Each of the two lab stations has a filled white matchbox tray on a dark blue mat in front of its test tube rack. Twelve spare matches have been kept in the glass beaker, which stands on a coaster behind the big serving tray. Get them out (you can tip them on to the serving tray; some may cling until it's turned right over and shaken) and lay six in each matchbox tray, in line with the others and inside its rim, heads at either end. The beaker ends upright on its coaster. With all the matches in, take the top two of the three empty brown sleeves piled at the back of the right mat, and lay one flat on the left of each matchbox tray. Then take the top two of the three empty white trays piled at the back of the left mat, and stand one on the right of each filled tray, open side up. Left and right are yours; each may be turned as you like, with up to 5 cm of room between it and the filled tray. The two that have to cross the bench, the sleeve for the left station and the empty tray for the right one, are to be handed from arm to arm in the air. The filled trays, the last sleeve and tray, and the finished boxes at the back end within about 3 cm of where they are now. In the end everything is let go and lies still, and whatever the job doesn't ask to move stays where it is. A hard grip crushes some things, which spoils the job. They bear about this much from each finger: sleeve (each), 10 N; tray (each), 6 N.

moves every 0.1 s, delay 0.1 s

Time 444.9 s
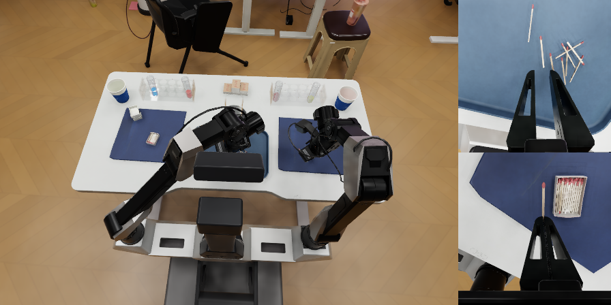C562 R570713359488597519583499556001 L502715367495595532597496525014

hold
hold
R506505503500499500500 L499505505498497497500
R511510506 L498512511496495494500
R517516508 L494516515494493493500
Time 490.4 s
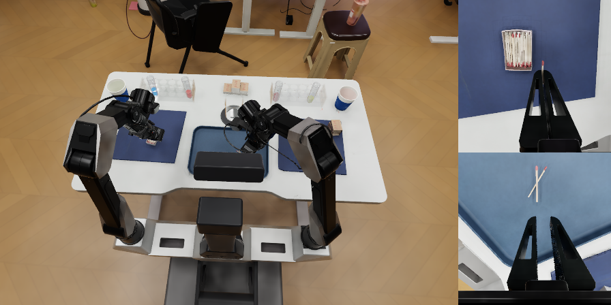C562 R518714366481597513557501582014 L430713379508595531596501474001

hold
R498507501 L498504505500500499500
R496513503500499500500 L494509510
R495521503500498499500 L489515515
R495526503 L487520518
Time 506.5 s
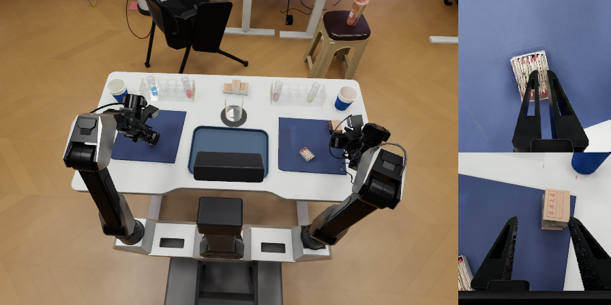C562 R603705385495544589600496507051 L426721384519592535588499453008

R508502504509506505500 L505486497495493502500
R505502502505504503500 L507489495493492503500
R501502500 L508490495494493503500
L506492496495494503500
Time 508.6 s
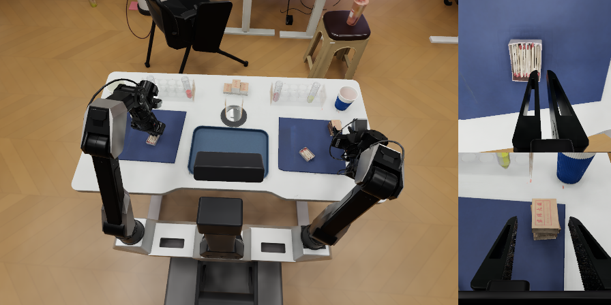C562 R606705386499537593600500501051 L428718384503599510597499474008

L496506505497499501500
L497505503
L497506502
L498508501
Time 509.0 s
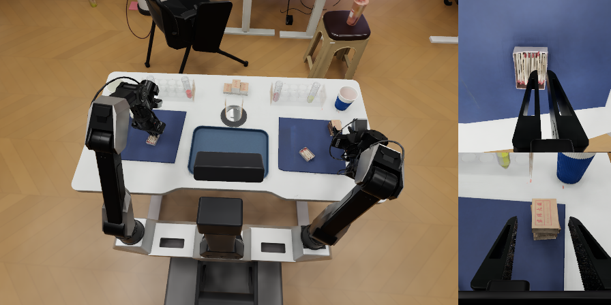C562 R606705386499537593600500501051 L427720385503600508597499475008

L498508501
L498506500
L498502500
hold
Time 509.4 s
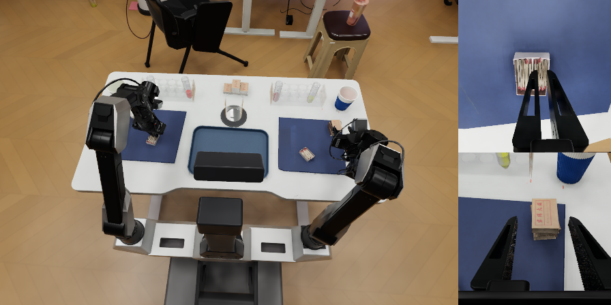C562 R606705386499537593600500501051 L427722385503600508597499475008

hold
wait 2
L499501500
L500502500
L500503500
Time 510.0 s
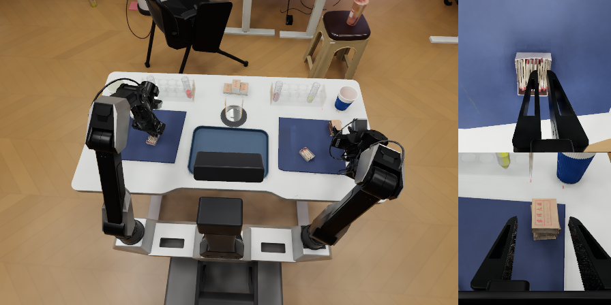C562 R606705386499537593600500501051 L427722385502600508597500475008

L500503500
L500503500
L500503499
hold
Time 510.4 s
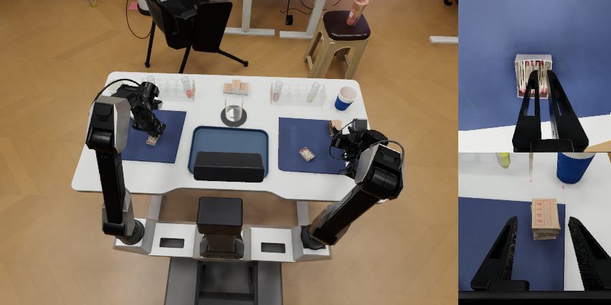C562 R606705386499537593600500501051 L427723386502600508597500475008

hold
hold
hold
L500500500500500500492
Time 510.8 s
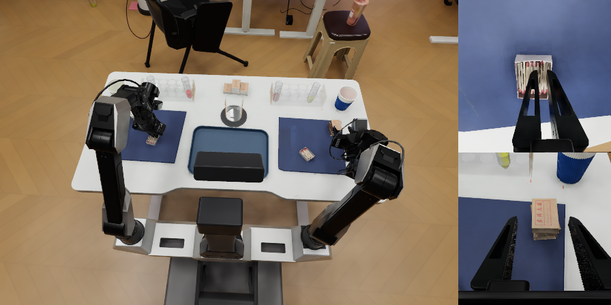C562 R606705386499537593600500501051 L427723385502600508597500475008

L500500500500500500492
hold
hold
L500499500
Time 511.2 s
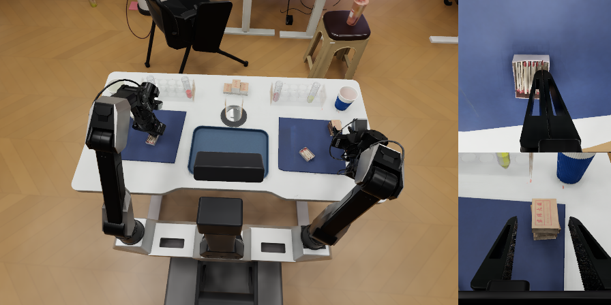C562 R606705386499537593600500501051 L427723385502600508597500475000

hold
L500499498
L499499496
L499499496
L499499497
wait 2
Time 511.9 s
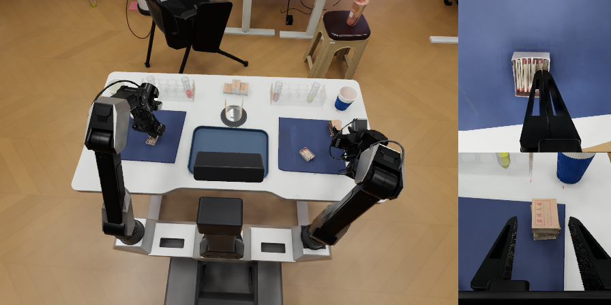C562 R606705386499537593600500501051 L426723385502600508597500475001

L500499500500500500514
L500499500500500500508
L500498500500500500505
L500497500
L500492500
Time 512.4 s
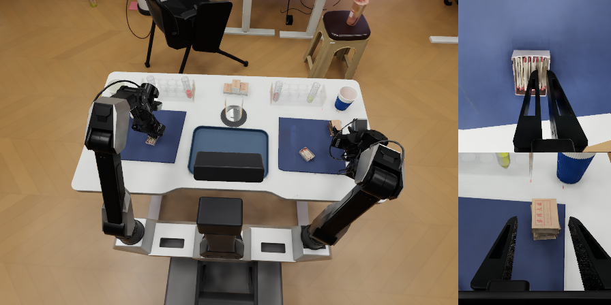C562 R606705386499537593600500501051 L426723384502600508597500475007

L500487501
L505482498505500499500
L510480493509500498500
L513478488511501497500
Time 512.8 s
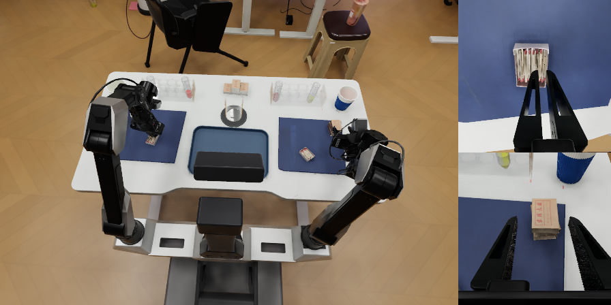C562 R606705386499537593600500501051 L427718383503599512597500475007

L514480486510501497500
L509488491506501498500
L505495496
L503500500
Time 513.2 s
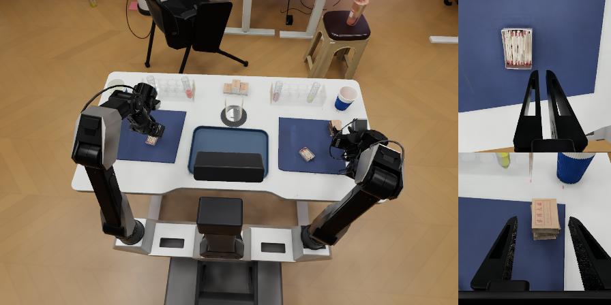C562 R606705386499537593600500501051 L429712380505598521597501474007

L503501500
L503500500
hold
hold
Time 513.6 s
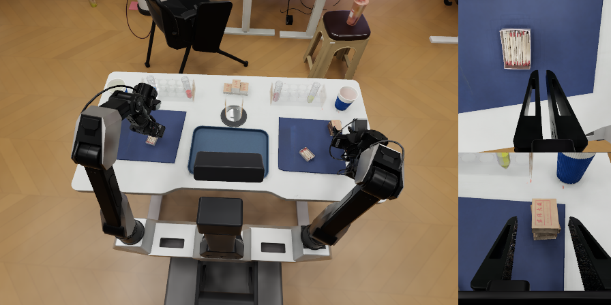C562 R606705386499537593600500501051 L430712380506598521596500474007

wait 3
R502509504 L508498500501505499500
R503518509 L516496499503510497500
R503526511 L524493498504515495500
R502526512 L528491497505517494500
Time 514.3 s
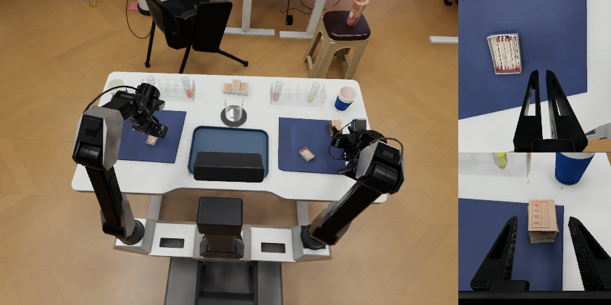C562 R607710389500536593600499501051 L436712379512597522593497462007

R500520512 L530489497505519494500
R499515512 L530490497505519494500
R499508508 L529490498505518494540
R499502504 L529489498506519494540
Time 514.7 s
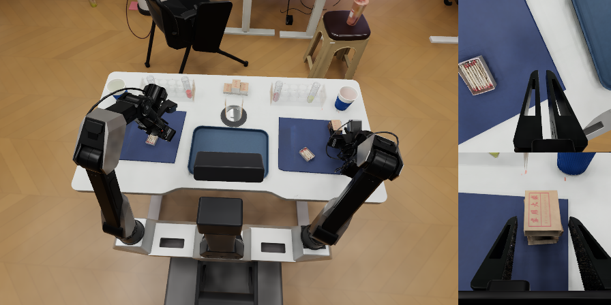C562 R607716392499537593600500501051 L447709377527594521579491440020

R500500502500499500483 L530489498506519494532
R500499501500499500483 L530488498506518494512
R500500501500499500490 L530489498506519494500
L530490498505519494500
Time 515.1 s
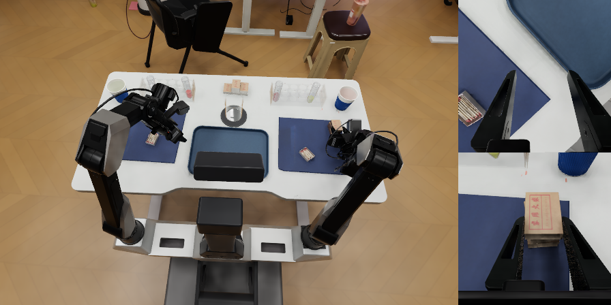C562 R607716393499537593600500501036 L459705375540590519559490420050

R499490499 L530491498505518494500
R499481498 L530491498505518494500
R491473496501497499500 L530491497505519494500
R484467495502494499500 L530491498505519494500
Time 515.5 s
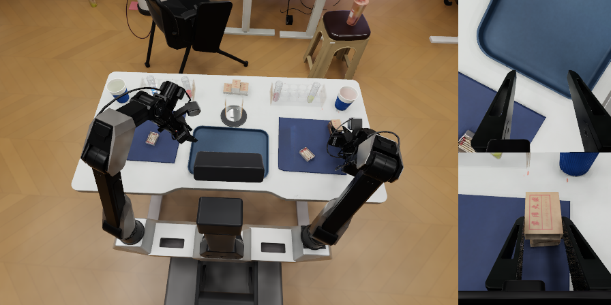C562 R605710392496539592600501504036 L472701374554583511532492406050

R473477493501489499500 L530492498504519494500
R466486493502486499500 L530492498504519494500
R462495492501485500500 L530492498505518494500
R462499490500485500500 L530491498505518494500
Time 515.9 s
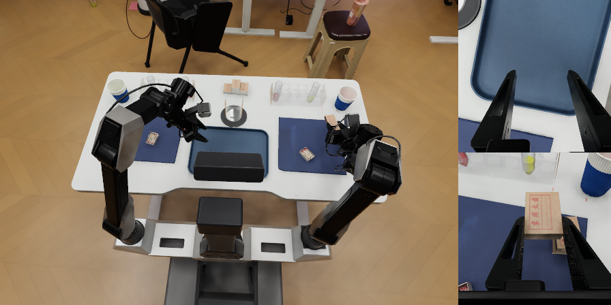C562 R594705390482537591598500519036 L483699373562578501509495401050

R462499490500485500500 L526492498504516495500
R462498490500485500500 L522494499503514496500
R462499490500485500500 L512497500502507498500
R462498490500485499500 L505498501
